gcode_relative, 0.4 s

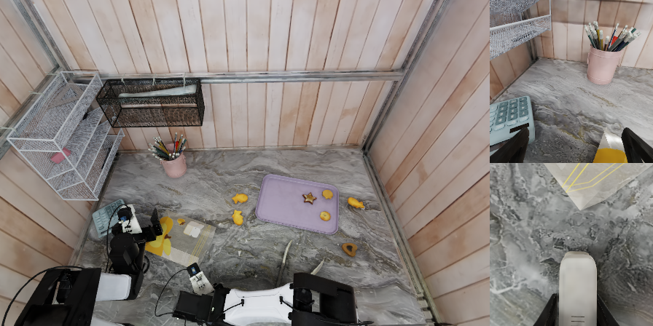R 137 104 22, 42 27 -87, 51 -86 -1, 34. L 370 328 115, 97 15 -19, 16 -99 5, 93. Camera -61 -26 894, 64 0 -77, -2 -100 -2

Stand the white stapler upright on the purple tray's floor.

T1 G91 G1 X0.0 Y0.0 Z0.0 A0.0 B0.0 C-0.3 S17.2
